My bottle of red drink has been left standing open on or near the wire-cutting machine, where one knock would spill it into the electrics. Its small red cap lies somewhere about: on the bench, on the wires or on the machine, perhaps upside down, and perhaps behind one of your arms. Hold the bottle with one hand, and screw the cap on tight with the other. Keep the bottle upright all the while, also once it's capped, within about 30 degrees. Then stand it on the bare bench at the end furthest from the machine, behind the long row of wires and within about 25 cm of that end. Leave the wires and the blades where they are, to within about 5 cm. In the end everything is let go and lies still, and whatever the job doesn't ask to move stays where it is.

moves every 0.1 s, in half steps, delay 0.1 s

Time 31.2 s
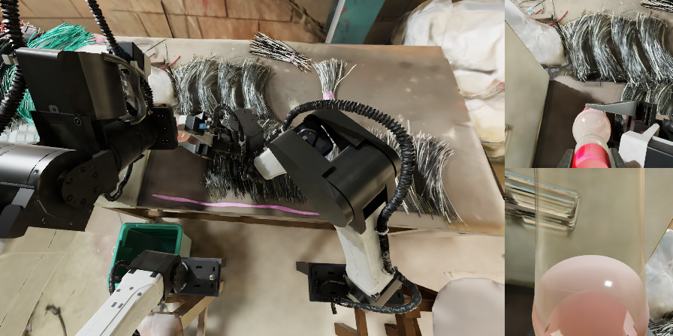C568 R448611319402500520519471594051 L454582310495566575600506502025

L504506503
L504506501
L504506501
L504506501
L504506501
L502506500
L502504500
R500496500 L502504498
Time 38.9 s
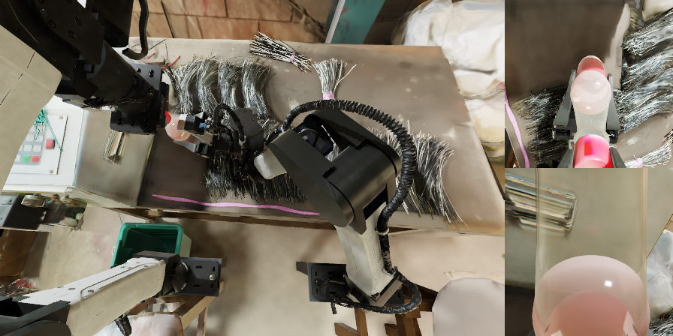C568 R449610320403500523522470593051 L454583310497594533515468593025

R497502487500490500490 L500500500500500500490
R496502479498486500490 L500500500500500500490
R494500478498486500490 L500500500500492498490
R498496491502494502490 L501498506
R499496496 L498498508503518507490
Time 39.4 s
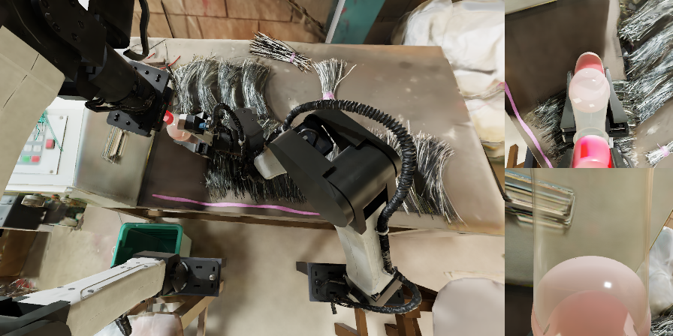C568 R449611320402501522521471593051 L454583309498595532532470590026

R500494498 L498498508503536513490
R498494498 L500498508502552519490
R498494498 L500500508503568525490
R499496496 L500500500500500500490
R499496496 L500500500500500500490
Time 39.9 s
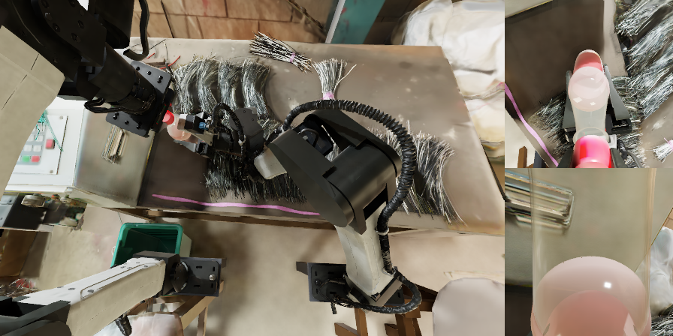C568 R449611320403501522521470593051 L455583310500595532540471587026

R499496496
R500496502 L499498506
R500494502 L499498506
R499494504 L499498506
R501494504 L500498508
R501496504 L500498508504504503521
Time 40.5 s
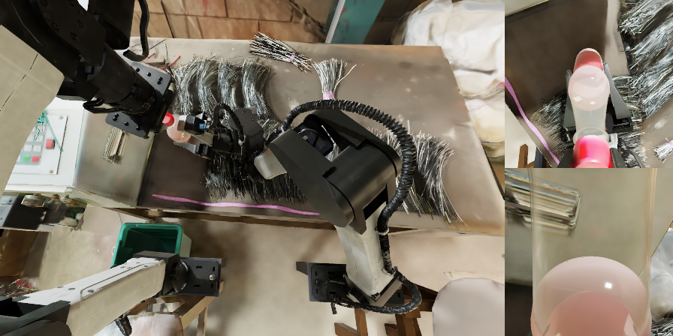C568 R448611319402501520519471594051 L455583309500595531538471588026

R501494504 L498498508504502503521
R501498506 L498498508504502501515
R501516513495508495490 L499498506
R501526515489508492490 L499500504
R501526515489508492490
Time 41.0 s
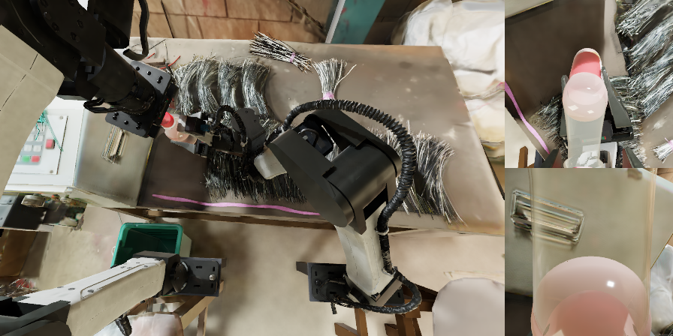C568 R448607317402495517517467593051 L455583309499595532540471587045

R501526513489508492490 L500502500500504502500
R500526512491506492490 L500502498500506502500
R500522510491506492490 L501498496498530512500
R501518506495504495490 L501494494498552520500
R500510502 L500490492498576528500
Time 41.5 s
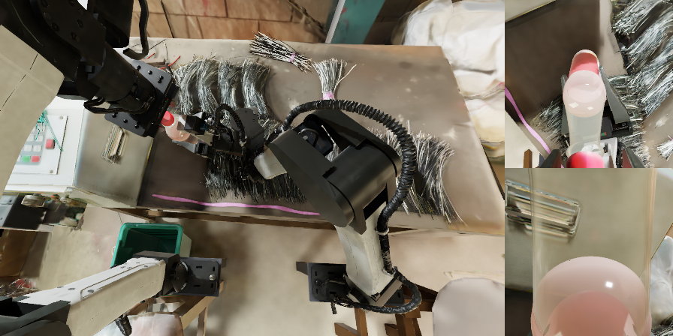C568 R448609319402498519519469593051 L455583310499594533547471584045

R500504500 L498484491497590534500
L498480489497600536500
L500478488496604538500
L501482486496606540500
L502486482494608540500
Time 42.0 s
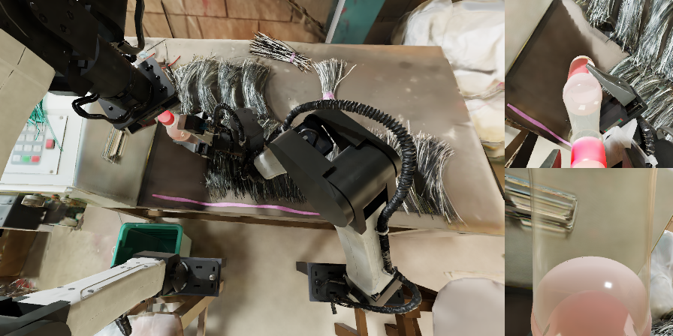C568 R448610319402500521520470593051 L455581310499594534587484546045

L499484484494606540500
L499482484494608540500
L501484486495590534500
L501488486494574527500
L500494488494548517500
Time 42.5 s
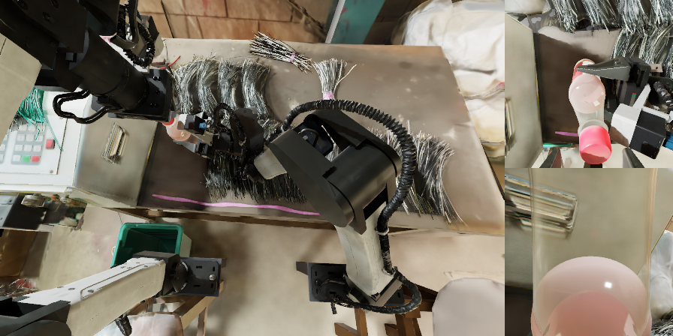C568 R448610319402500521520470593051 L455578309499594534599506487045

L502494488496528509500
L502496490495514505500
L502496490496508501500
L502496490
L504496493
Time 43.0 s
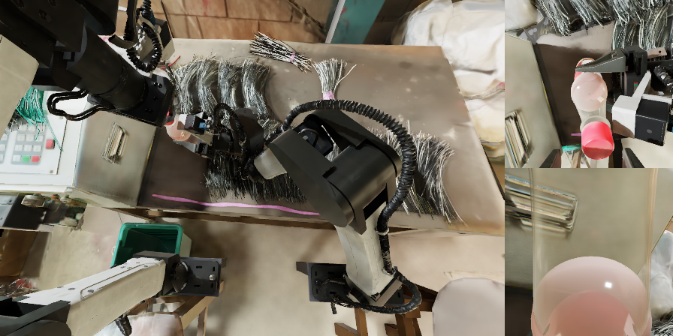C568 R448610319402500521520470593051 L455578308499594534595512471045

L504496493
L503498495
L503502496
L502504498
hold
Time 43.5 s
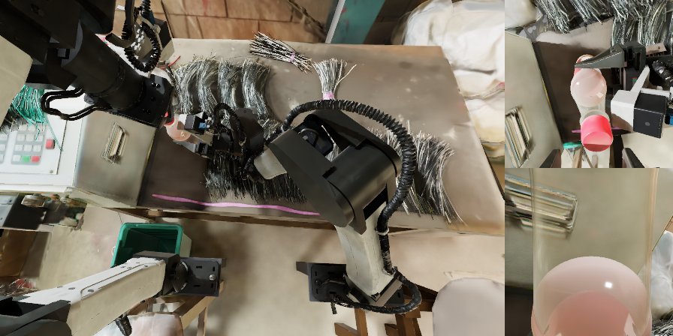C568 R448610319402499521520470593051 L455577307499595532595512470045

hold
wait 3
L503480496508500502500
L502462492516500503500
R510492510490504498490 L501424486531498508500
R518482520480508496490 L499390477544498513500
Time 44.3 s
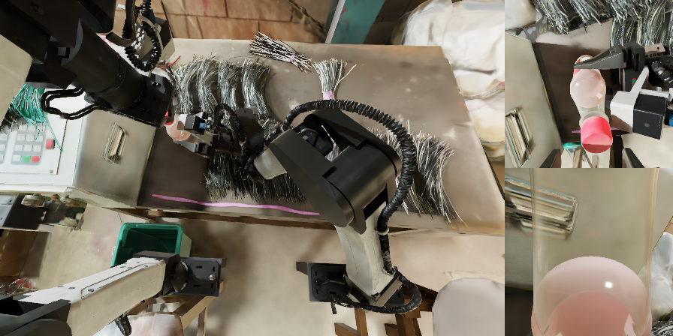C568 R448610319402499521520470593051 L456576307499594534594512470045

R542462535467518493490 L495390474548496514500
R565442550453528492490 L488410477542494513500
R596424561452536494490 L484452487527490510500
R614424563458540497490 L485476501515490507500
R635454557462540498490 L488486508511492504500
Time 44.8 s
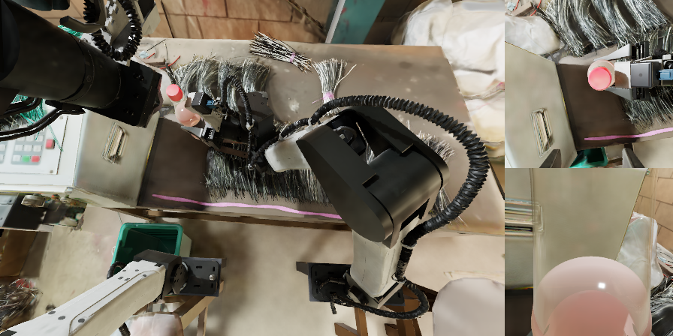C568 R457602327405505532530482594050 L457562303495585552593524471045

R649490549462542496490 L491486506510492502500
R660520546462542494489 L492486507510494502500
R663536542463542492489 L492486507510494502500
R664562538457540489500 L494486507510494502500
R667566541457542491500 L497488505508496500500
